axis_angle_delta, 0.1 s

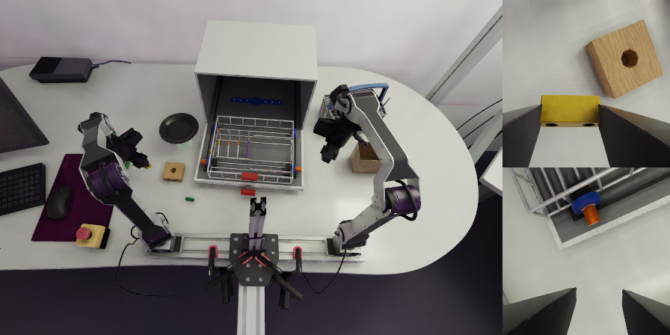R 261 -229 193, -2 11 -99, 88 -47 -7, 33. L 274 407 94, 10 -20 -97, -48 -87 13, 41. Camera -188 14 920, 48 0 -88, 2 -100 1

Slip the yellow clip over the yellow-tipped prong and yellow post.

right position: 0.0 0.0 0.0; gripper: 3.4
left position: -3.3 -2.9 -0.3; rotation: 0.25 0.90 0.36 8.2; gripper: 0.0
